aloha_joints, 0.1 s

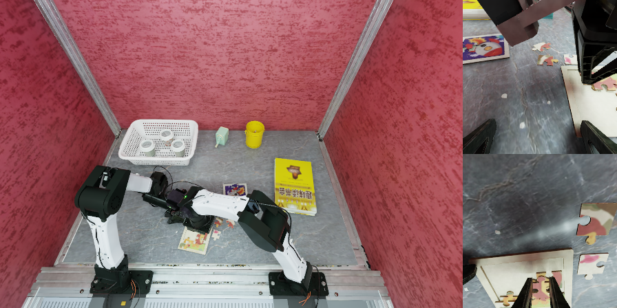R joints 63 121 91 -61 0 80, 178 46 28, -1 -2 -100, -30 -95 2, 17. L joints -10 117 54 -31 67 95, 259 104 15, -19 -90 -40, -98 21 1, 93. Camera -118 -66 866, 63 0 -78, 1 -100 1
[-0.178, 2.039, 0.934, -0.548, 1.164, 1.656, 0.99, 1.096, 2.105, 1.590, -1.071, 0.003, 1.404, 0.18]

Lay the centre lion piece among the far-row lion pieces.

[-0.177, 2.043, 0.921, -0.515, 1.114, 1.668, 1.00, 1.100, 2.087, 1.590, -1.080, 0.004, 1.410, 0.17]
